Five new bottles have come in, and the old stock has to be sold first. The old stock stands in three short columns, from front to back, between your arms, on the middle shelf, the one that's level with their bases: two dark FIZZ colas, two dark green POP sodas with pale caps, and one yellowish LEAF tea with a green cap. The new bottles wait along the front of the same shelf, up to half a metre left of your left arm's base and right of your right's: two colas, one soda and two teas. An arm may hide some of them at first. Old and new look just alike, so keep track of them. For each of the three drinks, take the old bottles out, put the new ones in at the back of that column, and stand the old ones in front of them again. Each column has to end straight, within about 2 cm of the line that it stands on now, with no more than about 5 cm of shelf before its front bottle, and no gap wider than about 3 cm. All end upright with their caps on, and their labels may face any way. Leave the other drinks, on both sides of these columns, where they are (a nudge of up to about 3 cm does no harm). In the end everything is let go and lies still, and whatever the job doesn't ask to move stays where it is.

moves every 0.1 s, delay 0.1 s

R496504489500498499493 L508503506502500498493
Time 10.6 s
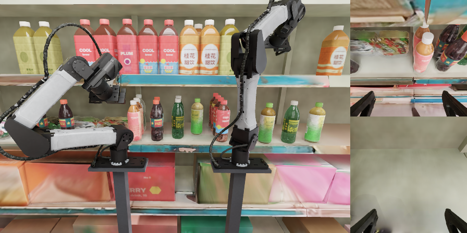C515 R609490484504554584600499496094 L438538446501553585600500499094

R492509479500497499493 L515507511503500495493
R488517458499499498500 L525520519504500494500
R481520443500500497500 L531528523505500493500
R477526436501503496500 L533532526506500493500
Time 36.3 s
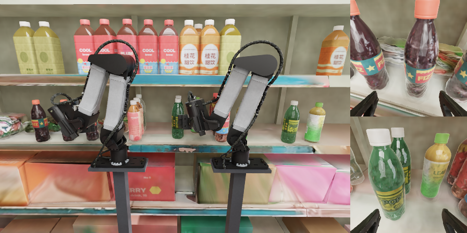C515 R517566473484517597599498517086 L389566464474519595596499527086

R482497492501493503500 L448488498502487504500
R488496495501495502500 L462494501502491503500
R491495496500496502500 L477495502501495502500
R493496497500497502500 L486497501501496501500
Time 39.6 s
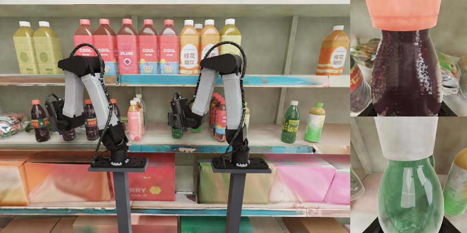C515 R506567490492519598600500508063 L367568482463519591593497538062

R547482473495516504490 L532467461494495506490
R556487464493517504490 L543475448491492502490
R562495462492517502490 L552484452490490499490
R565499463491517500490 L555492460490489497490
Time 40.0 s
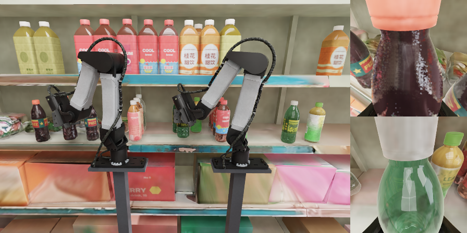C515 R517562479497528596600505502063 L378561467454527585588500547062

R567503464491517498490 L554500472490487495490
R567503465491516496490 L551507478491485493490
R569499466492516495490 L550506486492484494490
R569491468493516496490 L549503491493483495490
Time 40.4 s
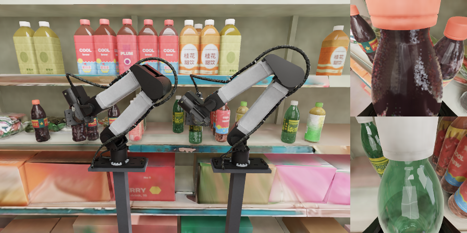C515 R532566466505544590600503493063 L396560459445536575581502558062

R571485470493515495490 L546496495497485496490
R574483471492513493490 L540490494500486497490
R573483478492511490490 L532487492503486496490
R569482485493508487490 L525477491506486497490
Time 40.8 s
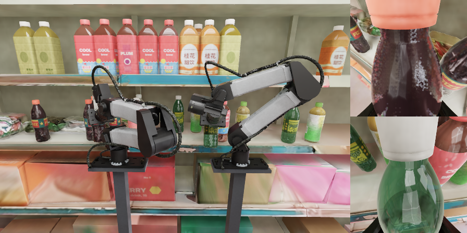C515 R549565455513556582599502484063 L418564463451547573583502555062

R559483498498509488490 L519468491511487498490
R550483507501510489490 L516465491514487498490
R540483516505509488490 L516467492516489497490
R531482523508507489490 L518472492515492496490
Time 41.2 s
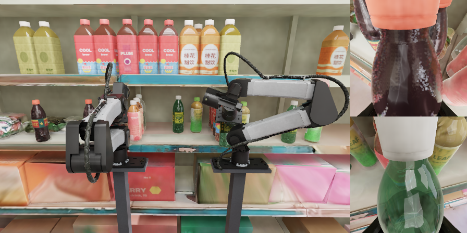C515 R566562454525561575595500468063 L433564462459551576588499548062

R528479528512503489490 L518473493516495495490
R527476531515500489490 L518473494517498495490
R527467531519497489490 L527469501520503493490
R526459531522494487490 L537466509523507491490
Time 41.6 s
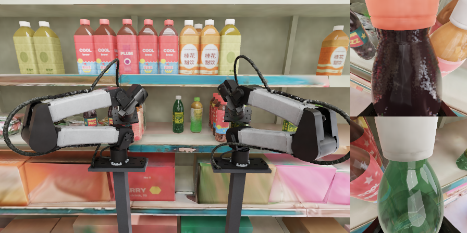C515 R579563458540556573589496455063 L448563460477552582595494531062

R525450532526491485490 L548465518524508494490
R524443534530489481490 L557465525525508495490
R528435537532485476490 L555464534526504496490
R533427539534483470490 L552463540526503495490
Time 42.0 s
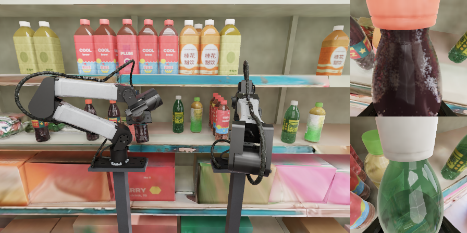C515 R592561461547545576586494450063 L468561464494545589599490512062

R538426539533482469490 L539462545527500495490
R539426538531481466490 L530459548527499495490
R533432538530479468490 L523455550527499493490
R535436536530480470490 L521451551528502491490
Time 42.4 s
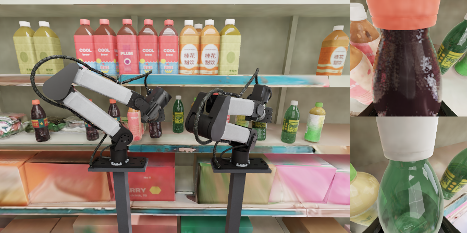C515 R605559468545533583589495454063 L479560476496532595599492507062

R533448533529482473490 L517450553529504491490
R532460530527482475490 L514448556531506492490
R526472525523484478490 L508452563530506494490
R521479522521485480490 L504456569529507495490
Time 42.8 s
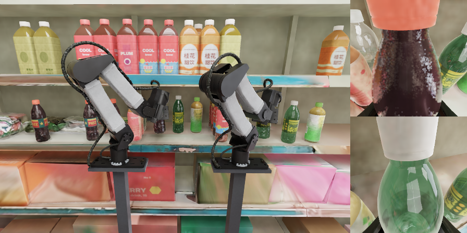C515 R613561474538525589592497462063 L482560491497522597600495504062

R516479518519487482490 L501462568526506495490
R511479514517489483490 L504460565524505494490
R506470509515492482490 L510448551525505491490
R503471505511496484490 L510448541523504491490
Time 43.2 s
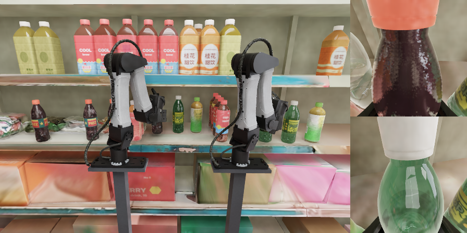C515 R618567478531518593595499469063 L479567510497520598600499503062

R502480502508498489490 L505454524520501492490
R501490501505499493490 L500459514518499492490
R499501499502500498525 L497471507514498494490
R497512496498500504525 L498480506510499496490
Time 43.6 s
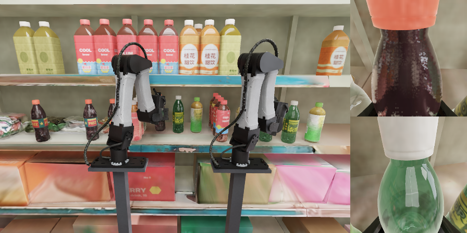C515 R618567479530516594595497470065 L481567514499517598600498501062

R497512495498501504521 L497492503505499499526
R496512495497501505500 L496502500500500501526
R496512496498500505500 L496502500500500501522
R496511496498500504500 L495506499
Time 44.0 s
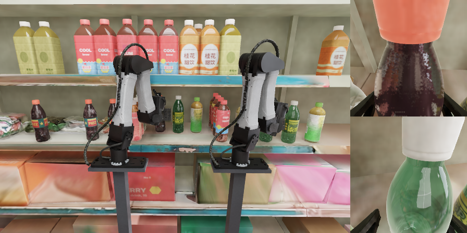C515 R618567479530516594595497470086 L481567515499516599600498501086

R496511496498500504500 L496505499
R496509496498500503500 L496504499
R497507496498500503500 L496503499
R498505498 L496503499
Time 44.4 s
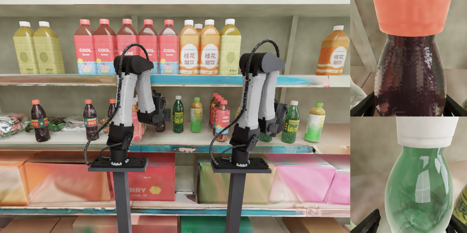C515 R618569478530517594595499469086 L481568515499516599600498501086

R499503499 L497503499
R499502499 L498503498
L499503498
L499502498
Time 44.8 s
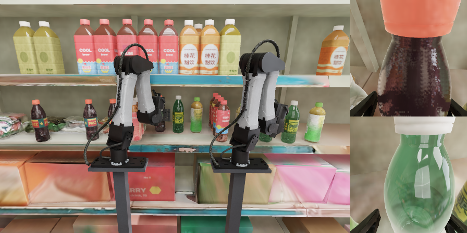C515 R617570478530519594595501469086 L480568515499516599600499502086

L499502499
hold
hold
R500498500
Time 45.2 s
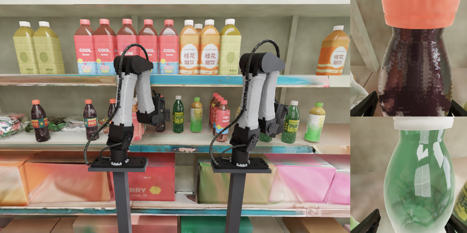C515 R617570478530519594595501470086 L480569515499517599600499501086

R500498501
hold
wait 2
R493502492500495500500 L498498489501497500500
R486504485500490501500 L496497478501494499500
